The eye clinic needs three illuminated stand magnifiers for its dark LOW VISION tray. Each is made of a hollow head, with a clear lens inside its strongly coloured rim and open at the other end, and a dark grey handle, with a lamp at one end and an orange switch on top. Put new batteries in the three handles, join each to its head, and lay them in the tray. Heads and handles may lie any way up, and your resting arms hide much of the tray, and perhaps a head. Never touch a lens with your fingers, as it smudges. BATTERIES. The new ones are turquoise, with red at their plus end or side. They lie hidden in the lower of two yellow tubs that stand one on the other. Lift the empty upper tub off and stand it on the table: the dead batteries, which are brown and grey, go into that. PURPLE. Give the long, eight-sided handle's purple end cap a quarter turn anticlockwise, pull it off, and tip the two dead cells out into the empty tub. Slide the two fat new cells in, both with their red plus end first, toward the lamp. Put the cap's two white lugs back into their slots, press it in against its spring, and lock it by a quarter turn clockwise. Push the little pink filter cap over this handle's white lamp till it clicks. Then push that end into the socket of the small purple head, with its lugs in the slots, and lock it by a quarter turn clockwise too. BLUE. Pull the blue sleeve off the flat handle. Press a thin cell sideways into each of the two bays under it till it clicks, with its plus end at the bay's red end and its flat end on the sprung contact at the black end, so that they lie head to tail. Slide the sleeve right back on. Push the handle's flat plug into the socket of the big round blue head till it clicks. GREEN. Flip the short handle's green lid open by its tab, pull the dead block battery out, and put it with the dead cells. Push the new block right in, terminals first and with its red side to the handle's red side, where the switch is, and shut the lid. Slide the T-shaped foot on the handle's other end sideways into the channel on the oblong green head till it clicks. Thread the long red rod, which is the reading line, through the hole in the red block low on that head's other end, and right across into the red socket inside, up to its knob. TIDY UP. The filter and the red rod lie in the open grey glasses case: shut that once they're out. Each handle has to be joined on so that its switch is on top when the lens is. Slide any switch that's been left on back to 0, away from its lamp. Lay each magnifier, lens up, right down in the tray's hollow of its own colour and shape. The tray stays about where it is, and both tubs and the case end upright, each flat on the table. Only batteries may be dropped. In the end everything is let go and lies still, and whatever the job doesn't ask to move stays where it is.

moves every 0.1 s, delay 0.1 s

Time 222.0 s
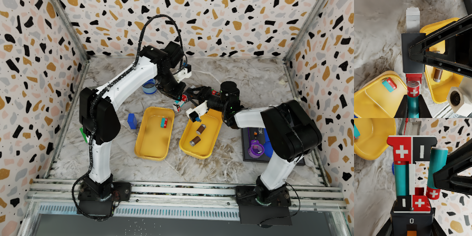C560 R509675381418526550480403517044 L502670371533594504577476441013

L502497501503499499490
L501498500
L500496498
L500495499
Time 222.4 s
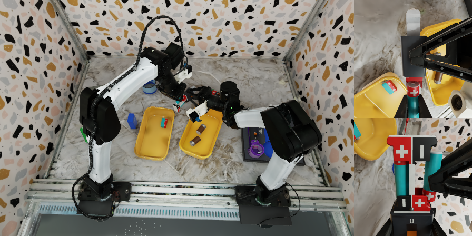C560 R509676381418526550480404517044 L502671371533594504577476441013

L500495499
R500498500 L500494499
R500498500 L499494499
R500498500 L499494499
R500498500 L499494499
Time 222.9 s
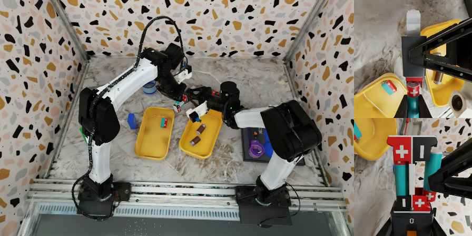C560 R510676381418526550480404517044 L502671371533594505577476441013

R500498500 L500494499
L500495499
L500496499
L499497499
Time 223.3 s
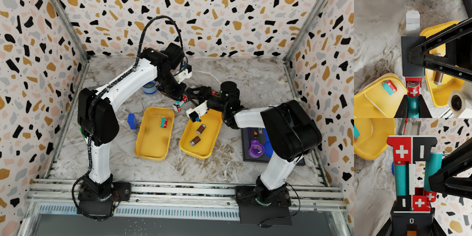C560 R509675381417525551480403516044 L502671371533594506577477441013

hold
hold
hold
hold
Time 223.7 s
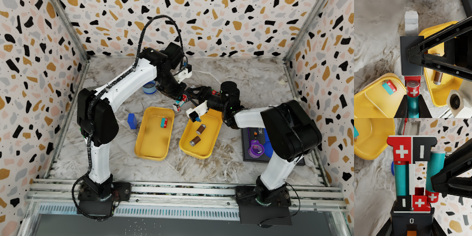C560 R509675381417525551481403516044 L502670371534594507577477441013

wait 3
L500501501
L501502501
R500500500 L501504501
L501506500
R499497500501500500490 L501508499499500501490
R499494501 L501508497
R499491502503500502490 L501509496498500502490
R498489502504500502490 L500511495497500503490
